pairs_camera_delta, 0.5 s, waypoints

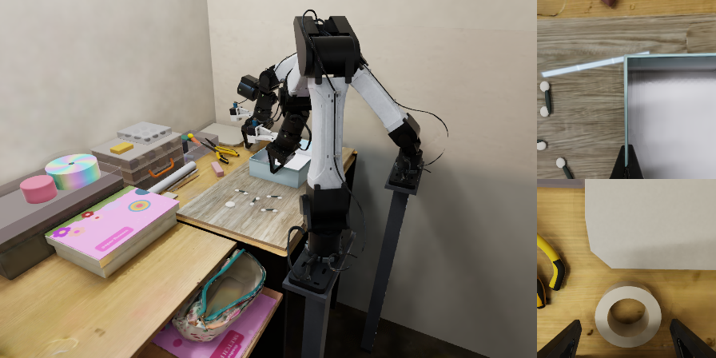R -54 -137 1235, -27 77 58, 43 -44 79, 84. L 16 -28 978, -32 73 60, 49 -41 77, 2. Camera 489, 0 -88 -48

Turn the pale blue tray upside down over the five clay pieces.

R: position x=+30 y=-65 z=-53 rotation rx=+8.8 ry=-11.9 rz=-0.8 grip=+1 | L: position x=-6 y=-10 z=-17 rotation rx=-0.6 ry=-0.6 rz=-0.1 grip=-2
